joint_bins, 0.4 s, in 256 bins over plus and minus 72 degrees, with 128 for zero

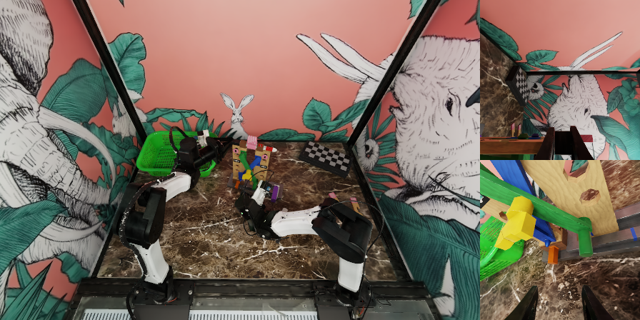R joints 58 109 54 20 41 65, 344 20 94, 88 15 -45, -16 -80 -57, 44. L joints -12 103 63 41 38 -90, 479 92 276, 63 -78 1, -1 0 100, 16. Camera -122 54 879, 64 0 -77, 1 -100 1

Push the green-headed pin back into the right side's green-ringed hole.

126 130 128 130 128 126 120 128 128 128 128 128 128 37
